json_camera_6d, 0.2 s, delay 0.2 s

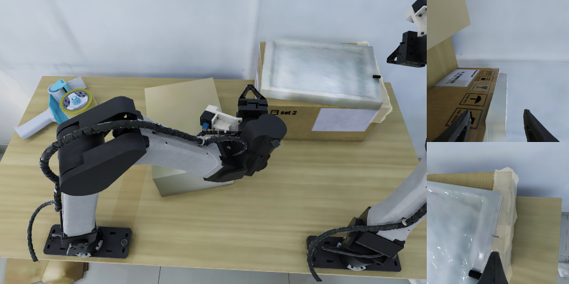R 439 -203 682, -21 -3 98, 98 6 21, 0. L 87 -107 679, 3 -80 61, 0 -61 -80, 60. Camera 710, -2 -52 -86
{"right": {"position": [0.439, -0.203, 0.682], "rotation": [0.065, -0.998, -0.016, 0.976, 0.060, 0.209], "gripper": 0.000}, "left": {"position": [0.087, -0.107, 0.679], "rotation": [-1.000, -0.027, 0.015, 0.005, -0.605, -0.796], "gripper": 0.060}}

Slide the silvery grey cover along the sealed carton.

{"right": {"position": [0.439, -0.203, 0.685], "rotation": [0.058, -0.998, -0.016, 0.972, 0.053, 0.227], "gripper": 0.000}, "left": {"position": [0.091, -0.106, 0.676], "rotation": [-1.000, -0.013, 0.016, -0.005, -0.602, -0.798], "gripper": 0.060}}
